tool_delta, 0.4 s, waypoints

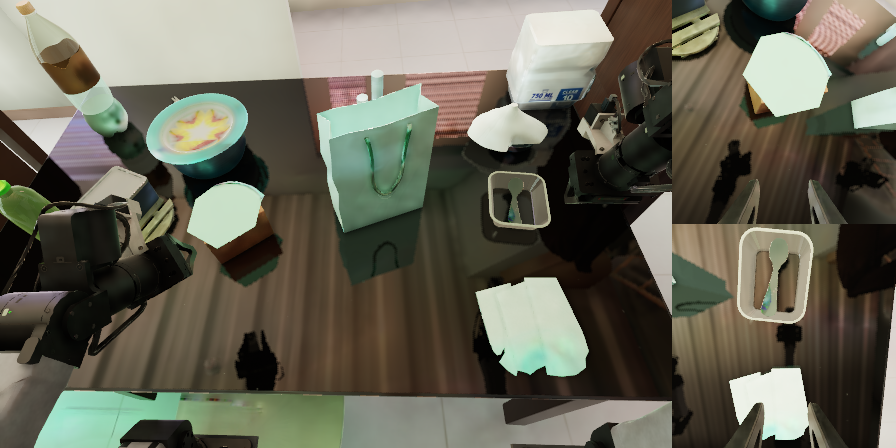R 343 500 360, 0 96 27, 100 3 -8, 32. L -297 492 279, 6 74 67, 90 -34 29, 37. Camera 704, -8 83 55, 100 10 0

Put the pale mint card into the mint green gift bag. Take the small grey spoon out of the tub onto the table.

R576481604494490514499 L494529553483544442499
